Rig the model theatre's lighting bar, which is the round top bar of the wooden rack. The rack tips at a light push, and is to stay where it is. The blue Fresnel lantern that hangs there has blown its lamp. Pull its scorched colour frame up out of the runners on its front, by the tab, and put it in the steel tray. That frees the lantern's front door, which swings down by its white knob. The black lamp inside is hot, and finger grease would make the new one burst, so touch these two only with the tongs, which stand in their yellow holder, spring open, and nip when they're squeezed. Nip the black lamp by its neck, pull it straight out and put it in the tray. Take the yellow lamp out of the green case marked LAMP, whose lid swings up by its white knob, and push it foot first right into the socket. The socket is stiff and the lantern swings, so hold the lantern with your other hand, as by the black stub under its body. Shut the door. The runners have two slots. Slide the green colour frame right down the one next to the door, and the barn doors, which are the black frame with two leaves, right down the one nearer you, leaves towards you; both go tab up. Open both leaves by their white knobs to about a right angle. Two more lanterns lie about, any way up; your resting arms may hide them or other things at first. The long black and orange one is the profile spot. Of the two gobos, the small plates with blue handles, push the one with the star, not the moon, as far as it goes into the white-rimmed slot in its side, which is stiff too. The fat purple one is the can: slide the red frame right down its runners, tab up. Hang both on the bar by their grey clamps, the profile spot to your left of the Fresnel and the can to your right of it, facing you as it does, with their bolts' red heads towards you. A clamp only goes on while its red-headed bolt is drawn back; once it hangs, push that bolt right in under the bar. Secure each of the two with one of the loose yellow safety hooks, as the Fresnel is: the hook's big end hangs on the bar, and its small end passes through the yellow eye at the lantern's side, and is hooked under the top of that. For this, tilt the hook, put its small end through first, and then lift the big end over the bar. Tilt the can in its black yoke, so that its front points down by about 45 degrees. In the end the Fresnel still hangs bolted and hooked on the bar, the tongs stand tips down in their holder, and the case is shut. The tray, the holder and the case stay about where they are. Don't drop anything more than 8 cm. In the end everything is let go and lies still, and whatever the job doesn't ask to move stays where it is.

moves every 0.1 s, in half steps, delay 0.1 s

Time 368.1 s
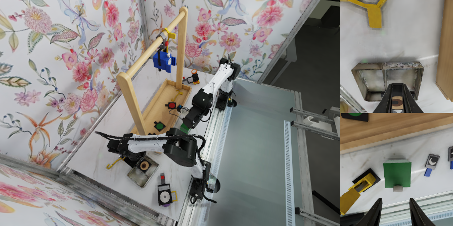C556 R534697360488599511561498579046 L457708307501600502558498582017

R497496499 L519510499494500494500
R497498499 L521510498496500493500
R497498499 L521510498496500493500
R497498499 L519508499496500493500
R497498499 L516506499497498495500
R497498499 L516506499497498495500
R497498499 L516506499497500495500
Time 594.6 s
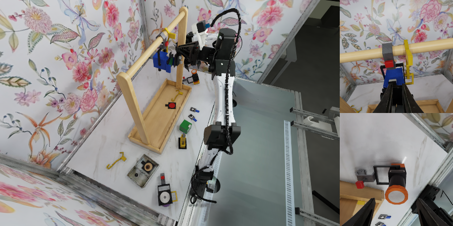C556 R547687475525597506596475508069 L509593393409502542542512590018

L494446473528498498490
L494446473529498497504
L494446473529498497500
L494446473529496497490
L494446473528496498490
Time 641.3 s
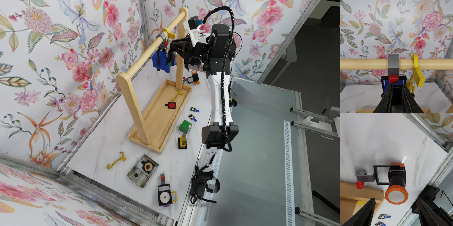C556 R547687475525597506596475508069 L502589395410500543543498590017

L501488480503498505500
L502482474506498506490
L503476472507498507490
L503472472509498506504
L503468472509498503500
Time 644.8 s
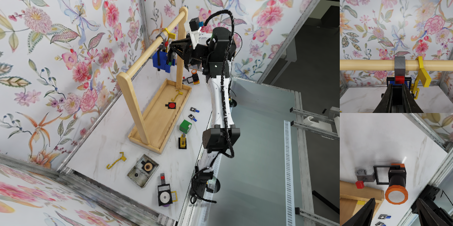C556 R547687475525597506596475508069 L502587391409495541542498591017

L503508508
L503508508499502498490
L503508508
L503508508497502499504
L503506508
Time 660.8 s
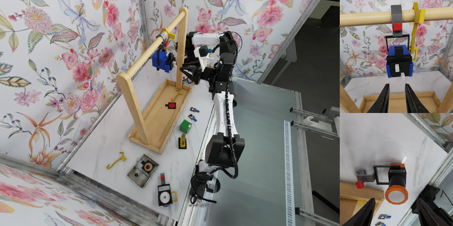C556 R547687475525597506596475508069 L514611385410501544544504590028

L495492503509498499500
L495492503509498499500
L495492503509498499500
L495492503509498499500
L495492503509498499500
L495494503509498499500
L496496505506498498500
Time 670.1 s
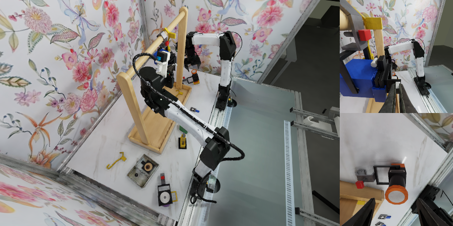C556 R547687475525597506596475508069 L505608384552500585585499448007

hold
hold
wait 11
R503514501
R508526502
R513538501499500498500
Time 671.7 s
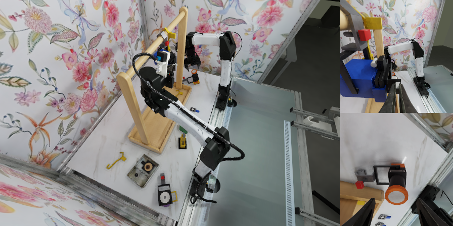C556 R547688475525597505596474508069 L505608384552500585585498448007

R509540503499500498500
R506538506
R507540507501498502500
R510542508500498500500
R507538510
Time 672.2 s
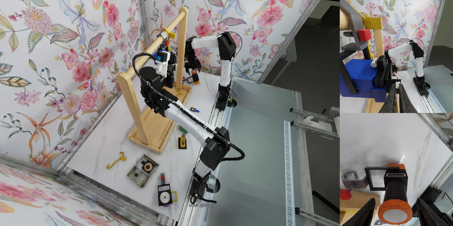C556 R551697473529596503595471509069 L505608384552500585585498448007

R502526511
R503524508503500501500
R503524508
R506526506
R504520507
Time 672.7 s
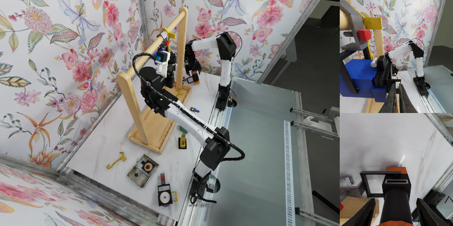C556 R551701474528596503596472509069 L505608384552500585585498448007

R506518508
R506518508
R507522507
R507522507
R506516508
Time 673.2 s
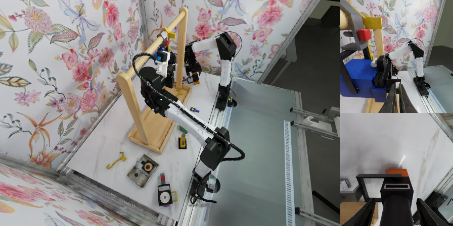C556 R552704474528596503596472509069 L505608384552500585585498448007

R504512507
R504510507
R506508506
R505508504
R505508504
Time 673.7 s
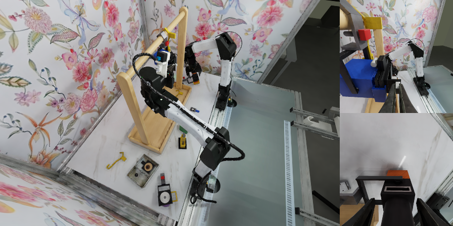C556 R552705474527596504596473509069 L505608384552500585585498448007

R506508506
R506508506
R506508506
R505508504
R507508503
R505506504
R505506504
R505506504
R505506504
R505506504
R505506504
R505506504
R504504502
R503504501
hold
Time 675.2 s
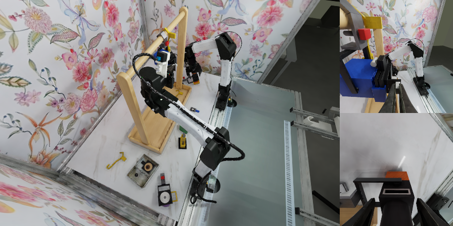C556 R553705474528596504596472509069 L505608384552500585585498448007

hold
R500500500499498498463
R500500500499498498463
R500500500499500498480
R498500501499500498488
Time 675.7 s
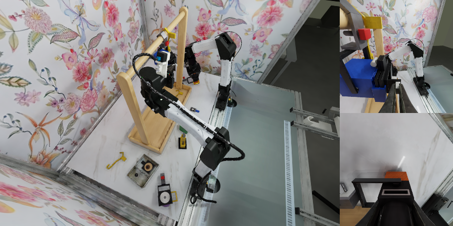C556 R553705474528596504595471509046 L505608384552500585585498448007

R500500500499500498488
R500500500499500498488
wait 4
R500482500 L500500500500500500517
R500464500 L500500500500500500517
R500442500 L493496497502488503511
R502424499 L489488495507476507500
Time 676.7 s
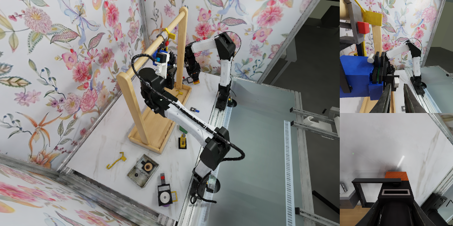C556 R552703475529596503595470509046 L505610384553501585584492447023

R505418497 L483484485508464509500
R509418492 L483472475509456513500
R512426489 L481462460511452517500
R512432489 L478462452511452517500
R512446489 L482476455510454515500
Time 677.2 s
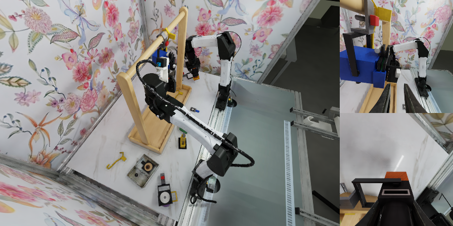C556 R551693476530595503595470510046 L503611378535502594593490465024

R511458491 L486484461507458514500
R509466492 L499504474503464512500
R508470494503500505490 L505518482498466511500
R507470496504500507490 L514540488494464509500
R505472497504500507490 L522552493491464508500
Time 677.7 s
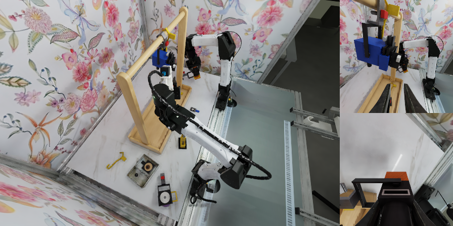C556 R552691475531595502595469510046 L504618372516507598598487485024

R503476498503500505490 L520544494492466510500
R503480498 L516540494493464512500
R502480499 L512542497493462512500
R502480499 L508530497496468512500
R502480499 L506530498497466509500
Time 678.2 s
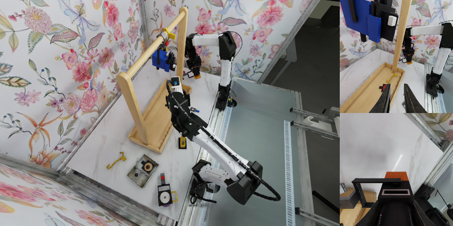C556 R552690475531595502595469510046 L513634371503519598599483500024

R502480499 L506530501496462508500
R502482499 L516542502494462506500
R502482499 L513540501494460506500
R502482499503500505490 L506538501496456505500
R502482499503500505490 L505536504496456505500
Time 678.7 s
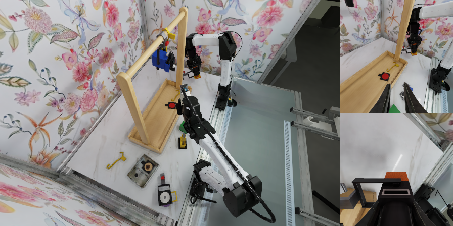C556 R552690475531595502595469510046 L521649372490532594597483516024

R502482499 L506536506498454504500
R502482499 L504534507498452504500
R502482499503500505490 L504534509499452503505
R502482499 L503536515499452503505
R502486499 L493518512505458504500
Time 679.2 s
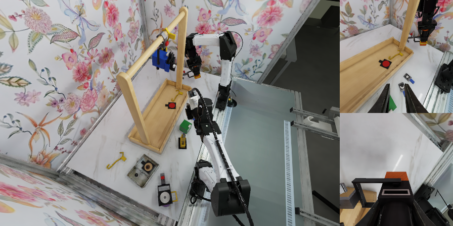C556 R552689475529596503595470510046 L529666373475545586593486535028

R500494500 L498514516507458503500
L505514518508458502500
L516522523507460500500
L518524527506460498500
L517520529509458499500
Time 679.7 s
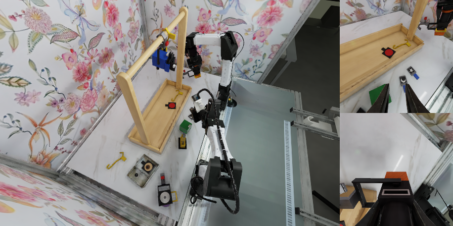C556 R553688475529596503595471509046 L535680375461555574585491552028

L518508531511460498500
L522508533511462498500
L525512534509462499500
L521510532510466501500
L526518531507466500500
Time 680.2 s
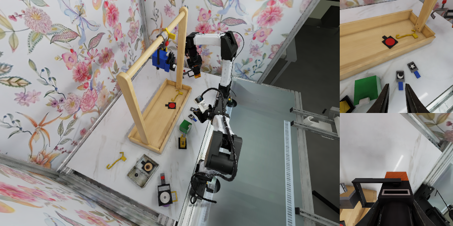C556 R553688475529596504595471509046 L542692380451561562575493566028

L528520534506466501500
L528514534506470501500
L531522535504470502500
L531526532501470502500
L531524532502474503500
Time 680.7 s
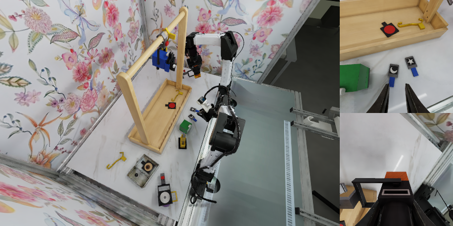C556 R553688475529596504595471509046 L549701385445567550563495577028

L533530531499474503500
L532530529499474503500
L530524530501478504500
L527522523499482506500
L526518517498486504500
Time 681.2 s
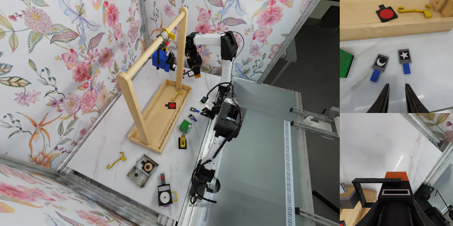C556 R553688475529596504595471509046 L556712392439570537550497587028

L524512518498488504500
L518512517499492506505
L513510513499494506505
L511508512499496506500
L509502511502498506500
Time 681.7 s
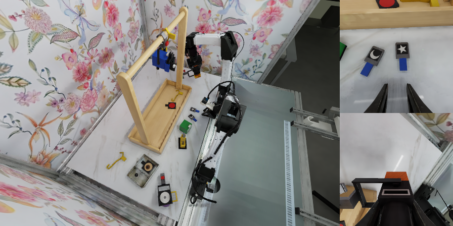C556 R553688475529596504595471509046 L559717394438572530543499590033

L504500514502500506500
L499500513503502508500
L497502517504502507500
L495504518504502507500
L497502517504504507500
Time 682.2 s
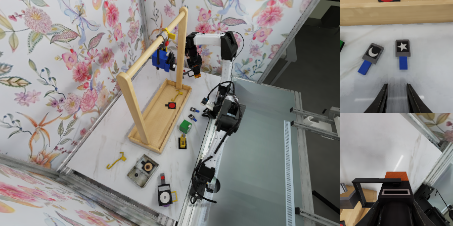C556 R553688475529596504595471509046 L559719394438573529542500591033

L498498516504504507500
L497496514504504507500
L496496512503504508500
L496496512503504508500
L495496511503504508500
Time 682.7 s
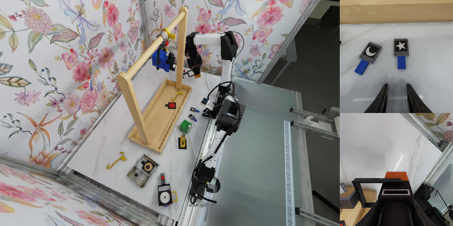C556 R553688475529596504595471509046 L560719395439573530542498591033

L495496511503504508500
L495496511503504508500
L494496509501504509500
L494496509501502509500
L494496509501502509500
L494496509501502509500
L496494508501502509500
L496494508503502508500
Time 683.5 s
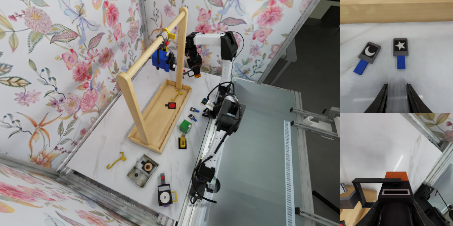C556 R553688475529596504595471509046 L560720395439573530542499591033

L494492509503502508500
L495490511503502508500
L495490511503502508500
L495490511503502508500
L495490511503502508500
L495490511503502508500
L496490508503502508500
L494490506503502508500
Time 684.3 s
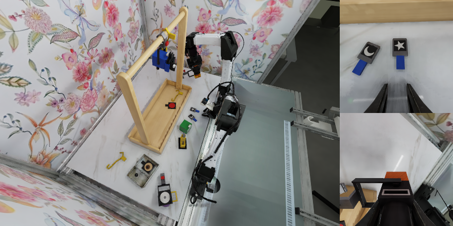C556 R553688475529596504595471509046 L560720396438572530543499591033

L495494503
L497494502
L498496501
L498496501
L489498509
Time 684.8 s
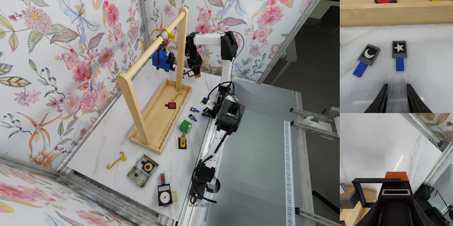C556 R553688475529596504595471509046 L559719396437571531543499590033

L481500515
L473500521501498502500
L472502523
L481500522
L489500519
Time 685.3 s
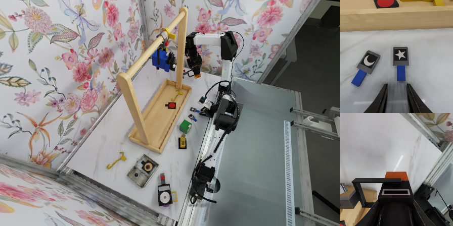C556 R553688475529596504595471509046 L554720398436571528541501591033

L491502518
L492502517
L491504516
L494506513
L493508512
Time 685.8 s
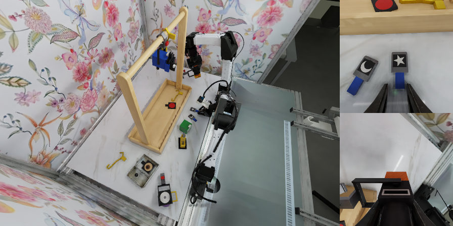C556 R553688475529596504595471509046 L552720400436571529542501591033

L493510512
L494508509
L497506507
L499504503
L499504503
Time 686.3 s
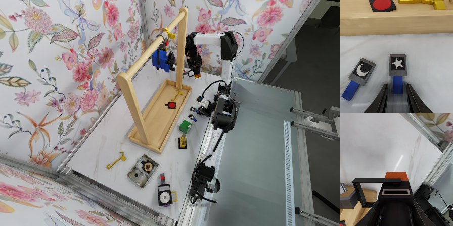C556 R553688475529596504595471509046 L552721401436571529542500591033

L501504502
L501504502
L501504502
hold
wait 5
L498502497
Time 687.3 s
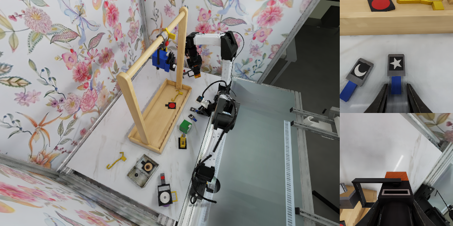C556 R552688475529596504595471509046 L552721401436571530542499591033

hold
hold
L501500497500500500475
L501500497500500500475
L502500499500500500488
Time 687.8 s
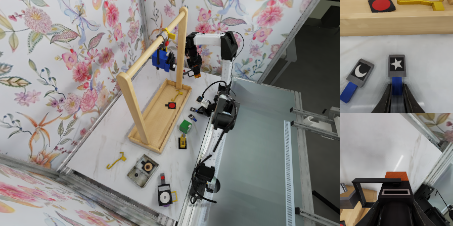C556 R552688475529596504595471509046 L551722401435570530542499591015

L502500499499500498494
L502500499499500498494
L502500499499500498494
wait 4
R496498508506498508490 L502476499
R491498516509496518490 L503452498
R492492524516488528490 L502428499
R496486529522480533490 L505406504505500497490
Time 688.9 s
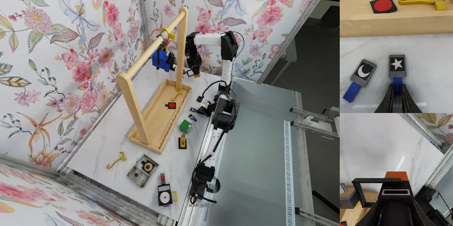C556 R552688476525597506596474510046 L551721400435570529542502591015

R500478529527470533490 L507406507511498495490
R501476531530462530490 L509412506516498494490
R506476527530454523490 L509438503522498493490
R509476525533450517490 L512462499527498489490
R512476521533448509490 L513476494536496486490
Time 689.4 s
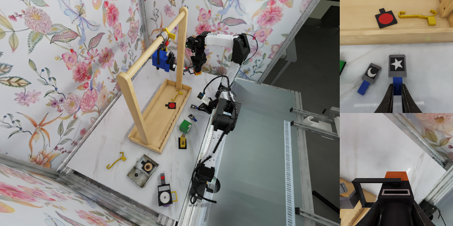C556 R556685479505597522596489527046 L551712399435570530541499591015

R511476519536448507490 L520480494547496481490
R511478517534448504490 L529472497553498474490
R511480512536446503490 L538462503554500469490
R506480506533446502490 L547450505550504464490
R500482500531446503490 L553444501545508460490
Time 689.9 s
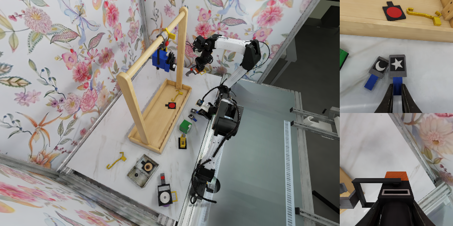C556 R561682478494594534584486552046 L551714393440569540540482590015

R488484489526446507490 L551444497538512460490
R477488479521444510490 L548444499533512463490
R466492467516442513490 L528444503532508464490
R459492457513440516490 L513442501530504463490
R453494452509438518490 L494434494534502458490
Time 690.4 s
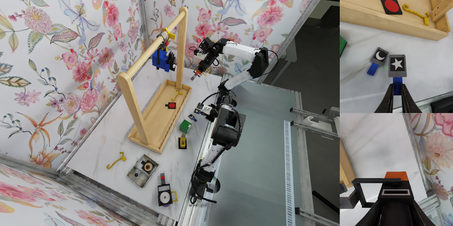C556 R563681472480590538561481577046 L556708388457572554539461583015

R454494449508438519490 L480424492540500452490
R453494447508440519490 L472416487543500449490
R451494444508440519490 L477414487548502449490
R447492442506438520490 L485412488551506454490
R448492441504440521490 L488410489553508457490
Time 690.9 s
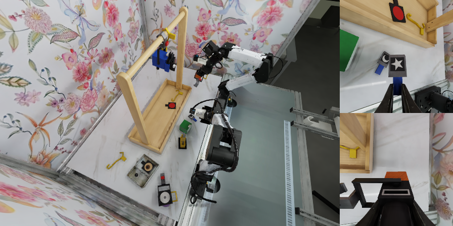C556 R559682460464589529532482593046 L547698380472569566523438575015

R448492441504440521490 L491400494558510464490
R448492436504440524490 L492388496563512468490
R454490456504456521490 L503406508550512478490
R453488455504456524490 L502402503554514483490
R451486448502452525490 L499398496556516487490
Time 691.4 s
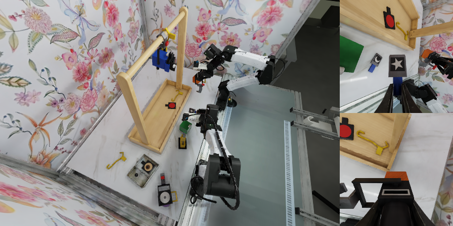C556 R556682451454587518505483598046 L543687375483556581513419558015

R448484441503448527490 L491388479563516487490
R448480441502448528490 L493372478569516488490
R435474450505450533490 L498370487569516488490
R422470458504452535490 L501374490568514486490
R407462458507450543490 L503384493562512488490
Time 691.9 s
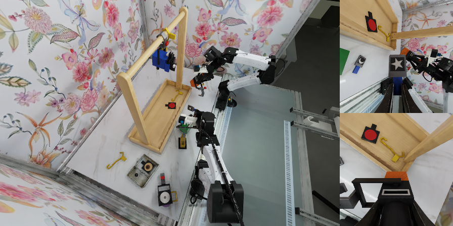C556 R551681442445584505480481596046 L538674370488532594507406532015

R397456458509450547490 L505388489559510487490
R392452454511448548490 L503396493553508489490
R391446452511448553490 L499406496547508491490
R393440451511448555490 L494420506539508493490
R397436446512448557490 L493434512531508496490
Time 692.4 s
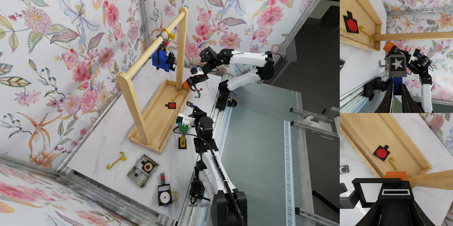C556 R538679436434574492458472586046 L535665369489512599501401512015

R403432442512448557490 L499440510528510498490
R409430436511448560490 L509444506524510501490
R417428433511448560490 L514442500524510501490
R422428430511450560490 L515436497526508502490
R428426428512450562490 L512440497524508501490
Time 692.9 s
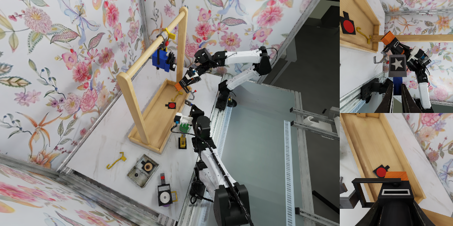C556 R523674426424560475442455568046 L533664371489511599499401511015

R434424426512450562490 L512440497524508501490
R442424428513450563490 L512440497524508501490
R448426426512450564490 L512440497524506501490
R458430427513452566490 L511440498524506503490
R467432426514452565490 L511440498524506503490
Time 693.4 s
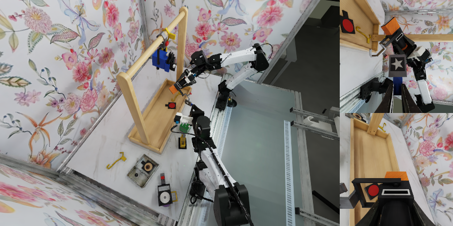C556 R514670415421545459439437549046 L534664371490510599499401510015

R477432429516454567490 L511440498524506503490
R483430432517454568490 L512442497524506503490
R494434434518456570490 L512442497524506503490
R502436434518456570490 L511442498523506502490
R510436436519458572490 L509442496523506502490
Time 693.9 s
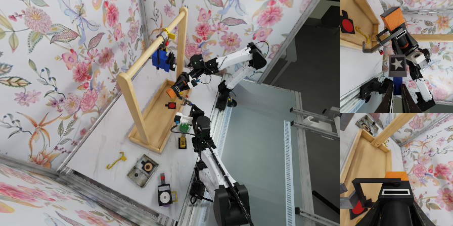C556 R511667406422531445448419528046 L534664371490510599499401510015

R517434438519460572490 L509442496523506502490
R523436441519462572490 L512442497523508502490
R529436442519462572490 L512442497523508502490
R530440448517466568490 L511442498523506502490
R530444456516470564490 L511442498523506502490
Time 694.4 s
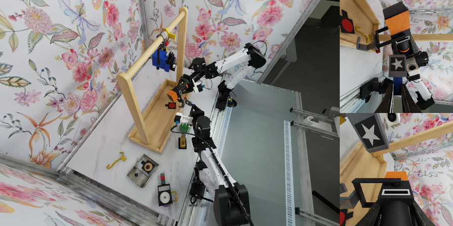C556 R514663397428517433469405509046 L534664371490510599499401510015

R525448466510476551490 L509442496523506502490
R519452468507480546490 L511442498523506502490
R518454469506482542490 L509442496523506502490
R516462470504484535490 L509442496523506502490
R511464473501486531490 L509442496523506502490
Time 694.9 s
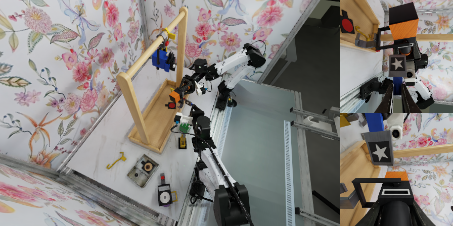C556 R516661393432511428483401501046 L534664371490510599499401510015

R505466475501490526490 L511442498523506502490
R502468474499490524490 L511442498523506502490
R501464476499492524490 L508446497521506503490
R499460481498494526490 L509452499520506501490
R501454487498496526490 L508454497518504502490
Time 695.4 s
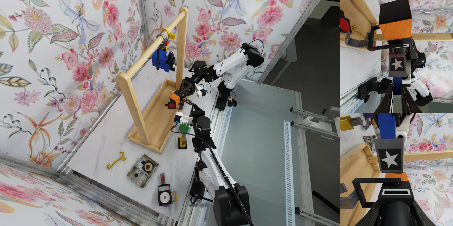C556 R516663390434511425484401500046 L534663371491508599499400508015

R501452490498496526490 L508454497518504502490
R502452492498498526490 L506456498518504502490
R502452492498496526490 L506458498516504502490
R502452492498496526490 L506460498516504502490
R502452492498496526490 L506460498516504502490
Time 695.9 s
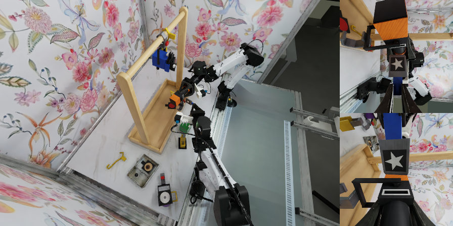C556 R516663390434511425484401499046 L534662370491507599499400507015

R502452492498498526490 L506460498516504502490
R502452492498498526490 L506460498516504502490
R502452492498496526490 L506460498516504502490
R503452493497496524490 L506460498516504502490
R503452493495496525490 L506464498516504502490
R503452493497496524490 L504470499513502501490
R503452493497498524490 L503482501507502500490
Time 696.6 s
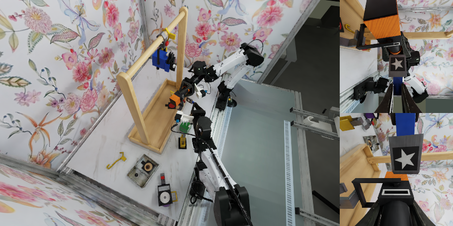C556 R516663390434511425485401499046 L535658370493501600500400501015

R503454493497498524490 L502490499
R503454493497496524490 L502492499
R503454493497496524490 L500494500
R503454493497496524490 L500494500
R503454493497496524490 L500496500
